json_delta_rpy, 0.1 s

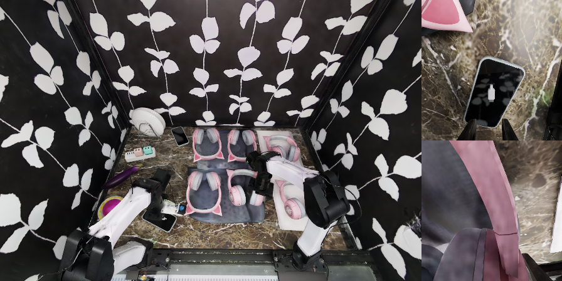R 243 -173 62, -20 0 -98, -33 -94 7, 57. L 163 260 80, 0 1 -100, -99 11 0, 30. Camera -109 58 897, 64 -1 -77, 0 -100 2

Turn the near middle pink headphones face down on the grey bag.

{"right": {"position": {"x": 1.6, "y": 0.8, "z": 0.8}, "rotation": {"roll": 0.2, "pitch": -0.4, "yaw": 0.2}, "grip": 0.19}}
